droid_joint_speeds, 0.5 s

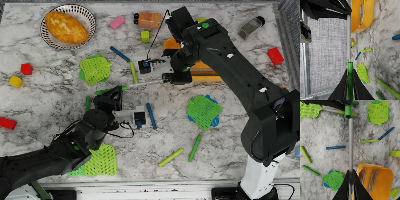R joints 26 113 102 -69 -19 -72, 347 -68 145, -1 35 -94, 98 17 5, 8. L joints -47 84 23 43 -24 73, 310 74 137, 89 -35 -28, -31 -5 -95, 12. Camera 6 -4 850, 36 -2 -93, -2 -100 2

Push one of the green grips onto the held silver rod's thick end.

[0.05, 0.03, 0.05, -0.02, 0.01, 0.02, 1.00, 0.01, 0.00, 0.00, 0.01, 0.02, 0.01, 0.90]
